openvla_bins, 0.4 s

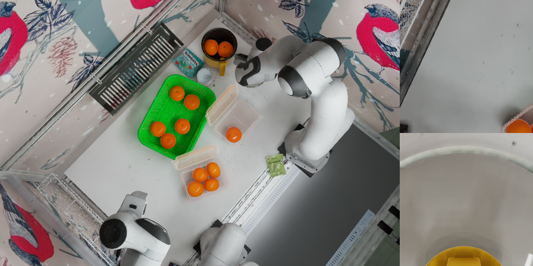R 262 -315 1582, -1 19 98, 95 31 -5, 30. L -210 291 1034, -1 18 98, 29 -94 17, 0. Camera 1523, 1 -19 -98

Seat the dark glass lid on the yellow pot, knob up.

128 128 128 128 128 128 30 128 128 128 128 128 128 0
